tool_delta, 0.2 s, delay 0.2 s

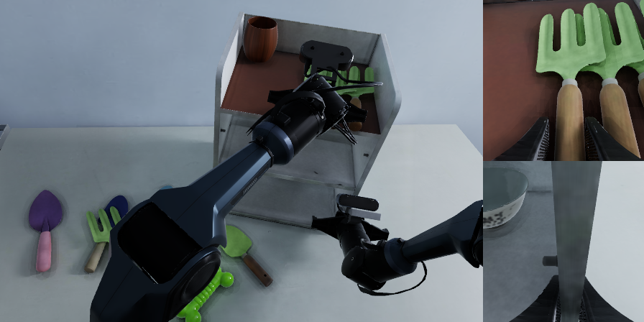R 298 660 504, 15 43 89, 99 -1 -17, 11. L 171 387 544, 21 57 80, 97 0 -26, 28. Camera 728, 6 71 70, 100 -8 0

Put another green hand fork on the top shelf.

R500500500500500500489 L495503444491501499505
